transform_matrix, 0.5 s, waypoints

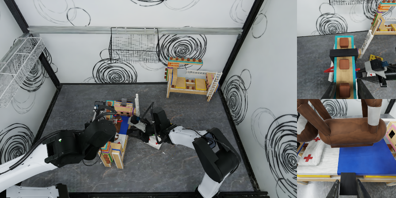R 291 20 125, 14 88 -45, 99 -15 1, 24. L 236 101 321, 87 -11 -47, -13 -99 0, 32. Camera -131 -49 897, 64 -2 -77, -1 -100 1
right matrix: 0.062 0.989 0.137 0.291 0.446 -0.150 0.882 0.020 0.893 0.007 -0.450 0.125; gripper: 0.024
left matrix: 0.469 -0.128 0.874 0.236 -0.060 -0.992 -0.113 0.101 0.881 0.001 -0.472 0.321; gripper: 0.032

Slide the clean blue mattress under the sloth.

right gripper: 0.044
left matrix: 0.468 -0.128 0.874 0.236 -0.059 -0.992 -0.114 0.101 0.882 0.002 -0.472 0.321; gripper: 0.000
